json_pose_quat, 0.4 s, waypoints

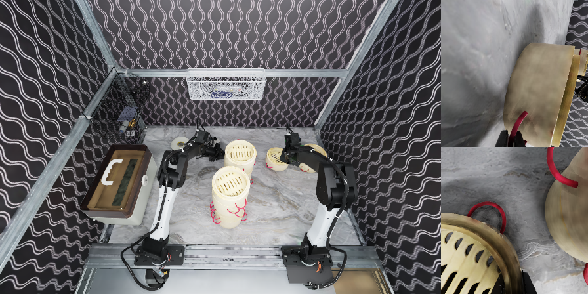R 459 -327 52, 44 -24 -87, -46 -89 1, 15. L 502 21 25, 8 -88 -47, 7 -47 88, 7. Camera -115 57 895, 62 0 -79, 0 -100 0
{"right": {"position": [0.459, -0.327, 0.052], "rotation": [0.068, 0.939, -0.229, 0.249], "gripper": 0.015}, "left": {"position": [0.502, 0.021, 0.025], "rotation": [0.513, 0.857, 0.049, 0.015], "gripper": 0.007}}

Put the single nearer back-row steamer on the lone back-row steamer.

{"right": {"position": [0.485, -0.288, 0.135], "rotation": [0.034, 0.948, -0.117, 0.293], "gripper": 0.000}, "left": {"position": [0.501, 0.021, 0.025], "rotation": [0.513, 0.857, 0.046, 0.016], "gripper": 0.005}}
